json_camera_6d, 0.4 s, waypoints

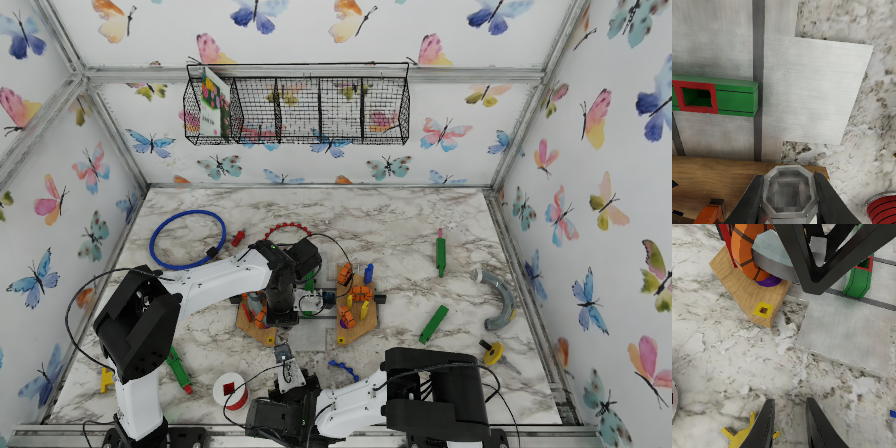R -100 331 823, -25 -17 95, 94 -27 20, 25. L -117 222 871, 1 63 78, 9 77 -63, 37. Camera 883, 0 -63 -78
{"right": {"position": [-0.100, 0.331, 0.823], "rotation": [-0.223, -0.946, -0.233, 0.941, -0.272, 0.200], "gripper": 0.025}, "left": {"position": [-0.117, 0.222, 0.871], "rotation": [0.996, -0.072, 0.051, 0.088, 0.772, -0.629], "gripper": 0.037}}

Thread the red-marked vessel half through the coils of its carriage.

{"right": {"position": [-0.100, 0.331, 0.823], "rotation": [-0.222, -0.947, -0.234, 0.942, -0.270, 0.201], "gripper": 0.026}, "left": {"position": [-0.123, 0.222, 0.872], "rotation": [1.000, 0.006, -0.012, -0.012, 0.775, -0.632], "gripper": 0.033}}
